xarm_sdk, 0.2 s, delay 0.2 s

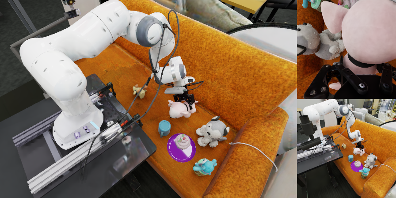R 550 -177 110, -15 -64 -75, -25 76 -60, 75. Camera 1 -451 1056, 35 43 -83, 78 -63 0
arm.set_servo_cartesian([550.1, -176.7, 109.5, -141.3, -16.1, -174.3])
arm.set_gripper_position(720)

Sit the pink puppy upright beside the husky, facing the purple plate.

arm.set_servo_cartesian([534.8, -214.9, 106.3, -150.3, -39.6, -147.1])
arm.set_gripper_position(341)
